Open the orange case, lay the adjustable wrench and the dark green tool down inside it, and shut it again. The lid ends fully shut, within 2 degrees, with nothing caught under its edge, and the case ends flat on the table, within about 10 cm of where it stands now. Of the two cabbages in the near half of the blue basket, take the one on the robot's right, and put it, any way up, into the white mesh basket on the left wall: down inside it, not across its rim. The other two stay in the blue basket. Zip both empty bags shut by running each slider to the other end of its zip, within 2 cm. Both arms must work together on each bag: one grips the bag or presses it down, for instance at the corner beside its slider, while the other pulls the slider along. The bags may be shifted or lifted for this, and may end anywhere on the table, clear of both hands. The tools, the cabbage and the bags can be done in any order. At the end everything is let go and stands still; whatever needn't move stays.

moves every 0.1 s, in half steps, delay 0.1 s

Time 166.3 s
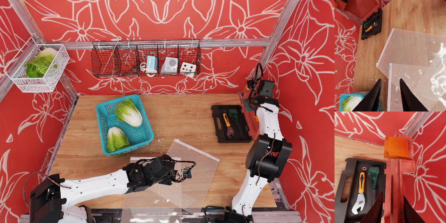C552 R609682403523574563595468503033 L508692324552571548503555416039

R416522491498508475500
R425530490498510475500
R431532489500512476500
R435542488500512476500
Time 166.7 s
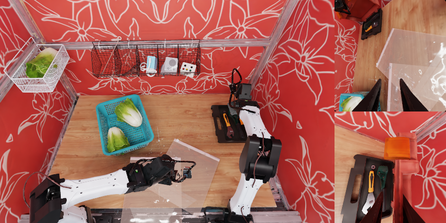C552 R595688403533573560590456505033 L508692324552571548503555416039

R439550487499512478500
R445554488499512478500
R457564489498514475500
R465574493498514473500
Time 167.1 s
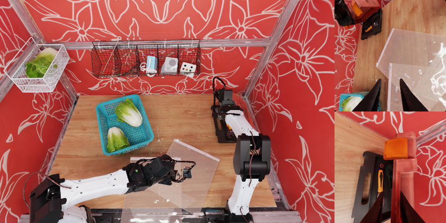C552 R583696403541570558584446506033 L508692324552571548503555416039

R475566494500514476500
R485566492502514476500
R493562493502516476500
R499562492504516476500
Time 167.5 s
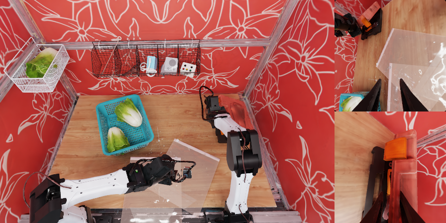C552 R576707403548567556578438507033 L508692324552571548503555416039

R502562490502516476500
R506542487503514482500
R512516488504512486500
R491476493507510491500
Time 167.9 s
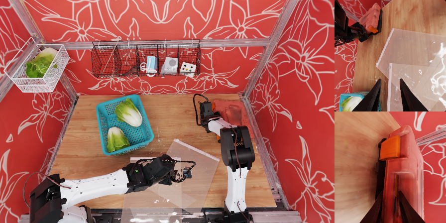C552 R575717402555565553573432508033 L508692324552571548503555416039

R473450492509510493500
R455436487505508505500
R448424486505504517500
R459428477503504533500
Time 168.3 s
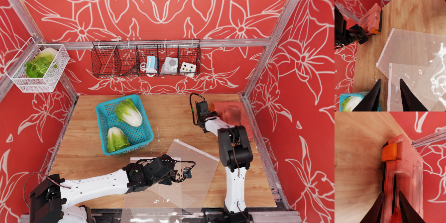C552 R570715402555565552573432508033 L508692324552571548503555416039

R466432469502500543500
R466438469500498551500
R464444470498496552500
R468450471498498554500
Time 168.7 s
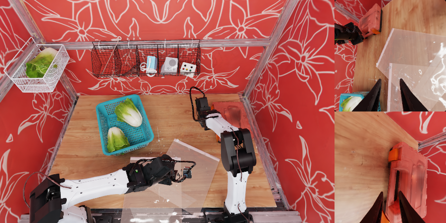C552 R563709399540576552584448512033 L508692324552571548503555416039

R468450471495496556500
R464450468495496556500
R462446470497494558500
R460444470497494558500
